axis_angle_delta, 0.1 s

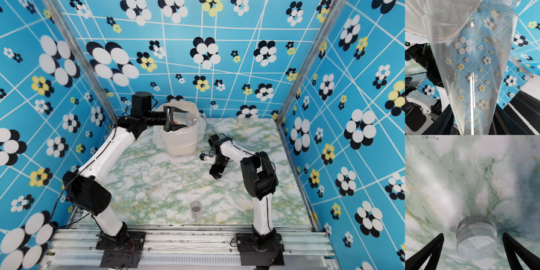R 339 -141 26, -2 0 -100, 91 -42 -1, 92. L 403 25 371, 27 -92 -27, 66 -3 75, 54. Camera -103 -50 899, 62 0 -78, 1 -100 0

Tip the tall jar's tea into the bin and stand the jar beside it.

right position: 0.0 0.0 0.5; rotation: 0.22 0.98 -0.01 0.3; gripper: 9.2
left position: 0.0 0.0 -0.1; rotation: 0.27 -0.93 -0.26 25.9; gripper: 4.7
